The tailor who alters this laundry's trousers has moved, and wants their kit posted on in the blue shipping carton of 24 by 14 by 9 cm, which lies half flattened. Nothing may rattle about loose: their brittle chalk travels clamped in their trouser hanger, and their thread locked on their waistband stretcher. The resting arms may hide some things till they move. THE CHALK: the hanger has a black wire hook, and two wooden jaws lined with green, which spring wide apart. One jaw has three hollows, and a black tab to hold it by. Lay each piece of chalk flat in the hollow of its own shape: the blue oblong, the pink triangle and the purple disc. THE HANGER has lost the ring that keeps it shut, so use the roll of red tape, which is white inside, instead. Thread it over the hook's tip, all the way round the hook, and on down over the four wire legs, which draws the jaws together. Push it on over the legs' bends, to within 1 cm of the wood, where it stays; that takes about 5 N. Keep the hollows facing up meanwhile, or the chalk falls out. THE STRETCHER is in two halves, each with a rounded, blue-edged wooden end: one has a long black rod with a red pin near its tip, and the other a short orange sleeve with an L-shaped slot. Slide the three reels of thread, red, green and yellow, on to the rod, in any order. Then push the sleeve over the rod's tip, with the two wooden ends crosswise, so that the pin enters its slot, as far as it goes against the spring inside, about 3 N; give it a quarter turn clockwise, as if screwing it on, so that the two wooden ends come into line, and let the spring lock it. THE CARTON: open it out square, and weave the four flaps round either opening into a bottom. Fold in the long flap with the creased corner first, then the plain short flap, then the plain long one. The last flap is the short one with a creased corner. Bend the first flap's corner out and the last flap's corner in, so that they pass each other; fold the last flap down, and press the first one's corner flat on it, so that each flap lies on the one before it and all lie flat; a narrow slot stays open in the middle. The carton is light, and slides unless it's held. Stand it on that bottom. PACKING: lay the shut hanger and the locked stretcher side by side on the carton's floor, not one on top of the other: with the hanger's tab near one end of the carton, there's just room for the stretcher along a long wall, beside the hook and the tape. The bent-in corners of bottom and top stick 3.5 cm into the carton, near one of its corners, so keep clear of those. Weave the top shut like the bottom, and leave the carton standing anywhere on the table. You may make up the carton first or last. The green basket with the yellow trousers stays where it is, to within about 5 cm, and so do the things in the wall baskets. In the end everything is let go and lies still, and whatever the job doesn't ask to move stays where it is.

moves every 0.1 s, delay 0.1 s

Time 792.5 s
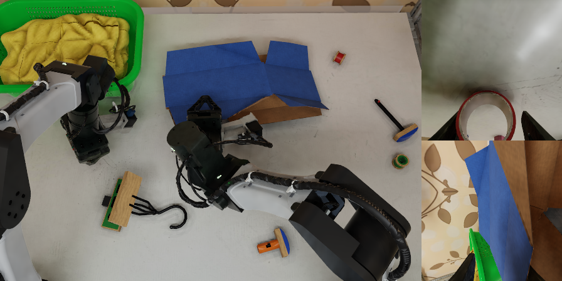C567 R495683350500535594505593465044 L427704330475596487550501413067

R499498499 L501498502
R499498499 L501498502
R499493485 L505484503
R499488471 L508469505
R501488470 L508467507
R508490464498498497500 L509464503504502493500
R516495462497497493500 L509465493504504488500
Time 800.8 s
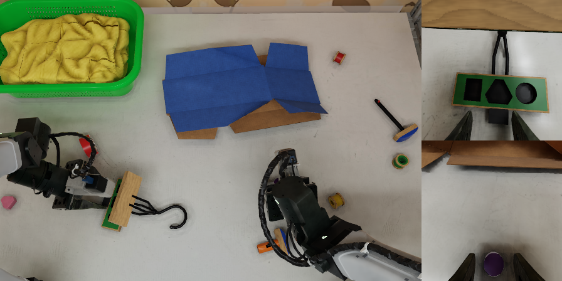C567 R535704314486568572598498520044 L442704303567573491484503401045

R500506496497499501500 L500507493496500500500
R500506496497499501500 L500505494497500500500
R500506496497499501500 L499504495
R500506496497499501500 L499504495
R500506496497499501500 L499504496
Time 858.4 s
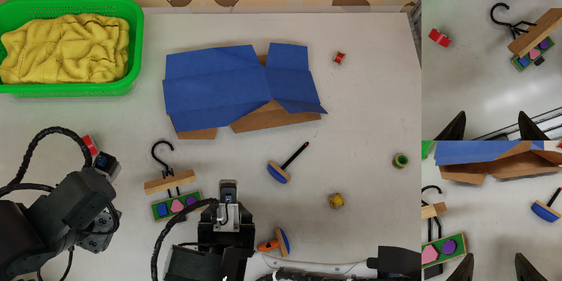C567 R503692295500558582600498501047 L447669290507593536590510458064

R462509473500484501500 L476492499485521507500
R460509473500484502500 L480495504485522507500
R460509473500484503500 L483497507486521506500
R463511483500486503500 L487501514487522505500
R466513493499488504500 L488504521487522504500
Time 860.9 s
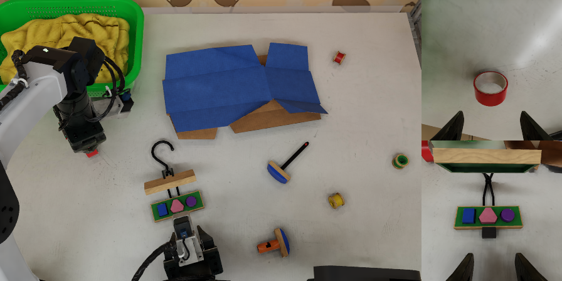C567 R485699285479555581596497526047 L430692332483598493551503414065

R496503498497498501500 L501504504498501498500
R496503498497498501500 L501502503497501498500
R495503497497498501500
R496503497497498501500 L502497499
R496503498497498501500 L501496497
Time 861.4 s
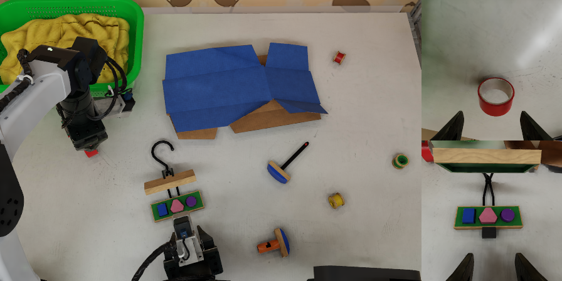C567 R485699285479555581596497526047 L430694334483598493550503414065

R496503498497498501500 L501496497
R496503497497498501500 L501496497
R495503497497498502500 L501496497
R496503498497498501500 L501496497
R496503498497498501500 L502496497
R496503498497498501500 L502497496
R495503497497498502500 L501498495
R495503497497498502500 L501499495
R496503498497498501500 L501499495
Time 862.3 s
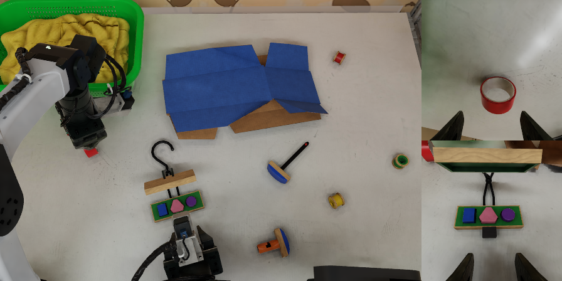C567 R485699285479556580596498526047 L429694335483598493550503414065

R497503498497498501500 L502499495
R497502498497498501500 L502499496
R497502498498498501500 L502499496
R497502499 L502499496
R497502499 L502500496
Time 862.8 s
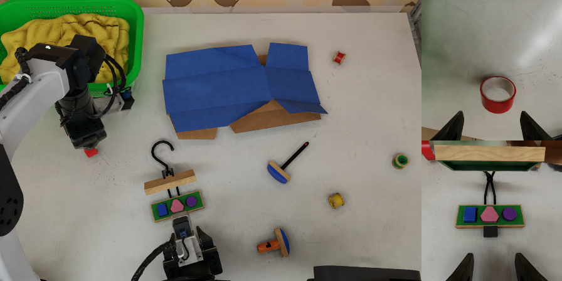C567 R485699285479556580596498527047 L429694335483598493550503414065

R498502499 L502500495
R498502499 L502500496
R498502499 L502500496
R499502499 L502500496
R498502499 L502500496
R499502499 L502500497
R498502499 L502500497
R498502499 L502500497
R496507506 L502508496
R494511512 L502514495
R493513514 L501517495
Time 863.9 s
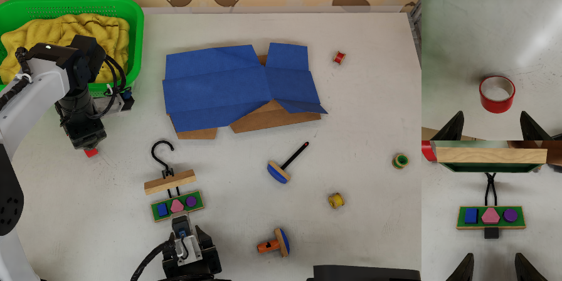C567 R484700287479556580596498527047 L429694335483598493550503414065

R493513512498498501500 L501520494
R492510509498497502500 L501519495
R492509507498497502500 L501518496
R493509506498497501500 L501516496
R495508503498497501500 L501513496
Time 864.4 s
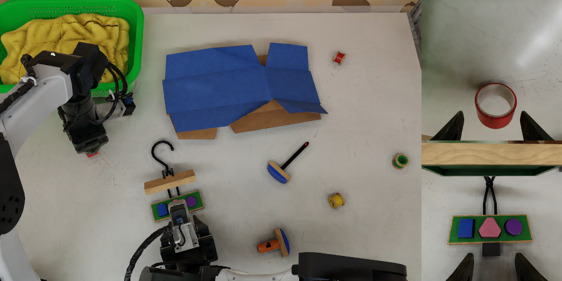C567 R483703291479556580597498526047 L429699334483598492550502413065

R495508503498497501500 L501512496
R495507504498497502500 L500513495
R496509505498498501500 L500515494
R497508503498498501500 L500514494
R497507501498498501500 L501511495
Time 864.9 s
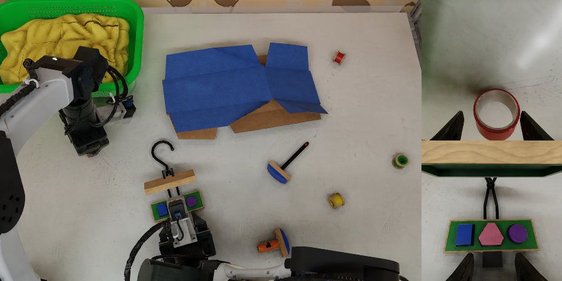C567 R482705294479556580596498527047 L429701334483598493550502414065

R496504499498498502500 L501508496
R497504499498498501500 L501507495
R498504498498498501500 L501506494
R498504498498498501500 L501506494
R498504498498498501500 L501506494
R498504499498498501500 L501506494
R498504499498498501500 L501506494
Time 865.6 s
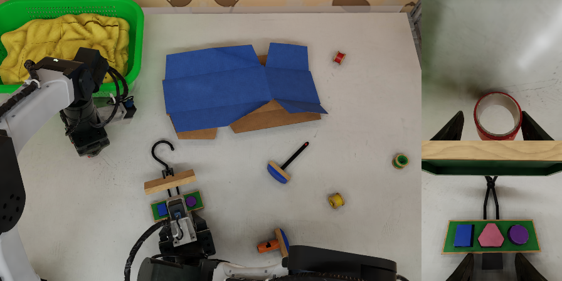C567 R481705294479556580596498527047 L429702334483598493550503413065

R499504499 L501506494
R499504499 L501506494
R500504499 L500504496
R500503499 L500502499
R501503499
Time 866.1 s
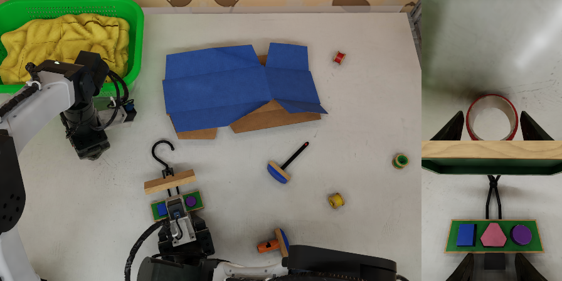C567 R481705294478557579596499528047 L429704333484598491550501414065

R501503499
R501503499
R501503499
R501503499
R501502499
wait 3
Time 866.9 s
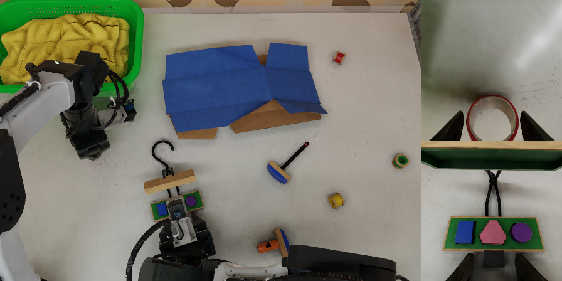C567 R481706293477557579596499528047 L429704333484598491550501414065

R499500501500500501460 L500500500500501500460
R499500501500500501460 L500500499500501500460
R500500500500500500474 L500500500500500500460
R500500500500500500480 L500500499500500500460
R500500500500500500480 L500500499500500500460
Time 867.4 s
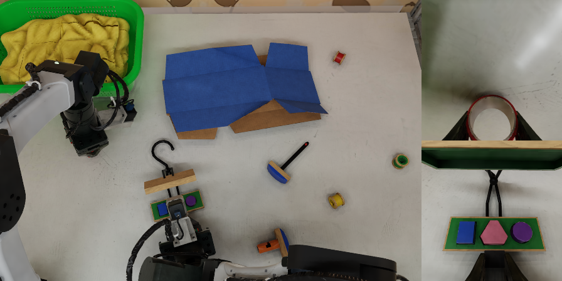C567 R481706293477557579596499529022 L429704333484598491550500413048

R500500500500500500480
R500487500 L500481499
R500473499 L500463499
R499471495500496500490 L507451494500501500490
R496469492500493501490 L515445491502502500490
R492471491500492503490 L518450486502503500490
R494478491500491502490 L527456480502504500490
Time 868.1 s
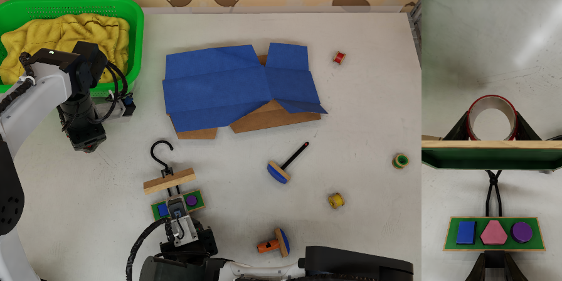C567 R482702292475559577595498532021 L430695332484598490548499413048

R495484488500490501490 L532462478502503500490
R494486487501490501490 L535466476502503500490
R491484486501489503490 L537471476502503499490
R488482487501489505490 L537475476503502499490
R486480487501489506490 L537479477504502498490
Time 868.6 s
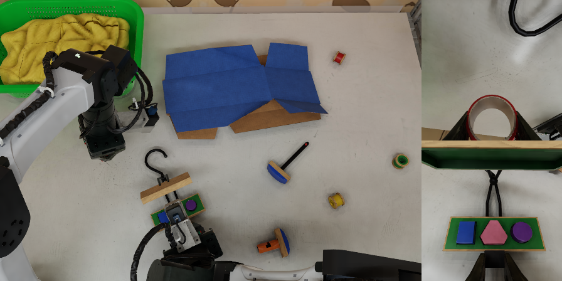C567 R483702289470563572590494542021 L444688324482598490540498408048

R485479488501490507490 L537486477504501498490
R484479487501489507490 L536492476503501498490
R485479487501489507490 L535498475503501499490
R485479485501488507490 L523497483503500499490
R484479483501487508490 L512494492503498498490
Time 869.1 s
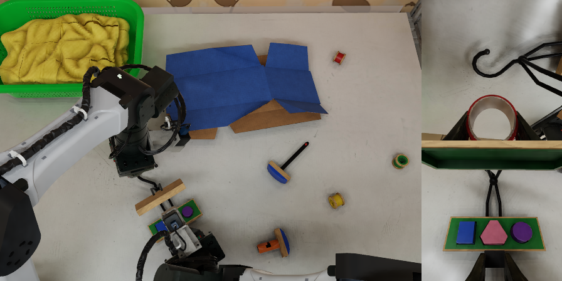C567 R482702285463564567584494553021 L459688315481598492533498406048

R483479481500485508490 L504492499504496498490
R483478481500485508490 L500491501503496499490
R483478486501489508490 L503500499503498499490
R484478490501493509490 L505506497503498499490
R485479494501496509490 L506511496503499499490
